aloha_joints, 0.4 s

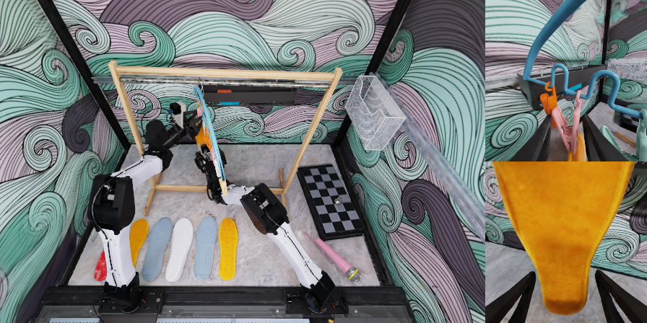R joints 41 147 104 44 31 -9, 561 87 147, 98 19 2, 19 -97 15, 80. L joints -10 120 90 42 34 -5, 575 107 337, 70 -69 19, -69 -72 -4, 42. Camera -129 -61 880, 65 0 -76, 0 -100 0
[-0.167, 2.094, 1.579, 0.741, 0.585, -0.084, 0.45, 0.724, 2.566, 1.811, 0.772, 0.539, -0.157, 0.87]

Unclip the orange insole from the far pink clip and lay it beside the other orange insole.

[-0.168, 2.094, 1.579, 0.741, 0.578, -0.083, 0.46, 0.724, 2.566, 1.811, 0.772, 0.539, -0.157, 0.82]
